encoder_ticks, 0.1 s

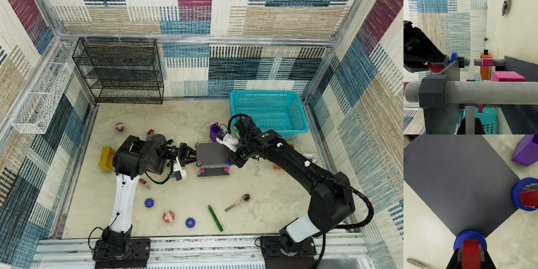R joints 29 87 70 -48 -8 -20, 302 -109 146, 27 32 -91, 77 -64 1, 20. L joints -19 135 57 80 82 90, 342 16 81, -18 -98 0, 1 -1 -100, 6. Camera -168 33 982, 57 -3 -82, -2 -100 1
2379,3039,2842,1499,1955,1820,20,1837,3587,2701,2957,2983,3069,6

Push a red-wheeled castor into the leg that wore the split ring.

2382,3050,2835,1503,1961,1824,0,1837,3587,2701,2957,2983,3069,0
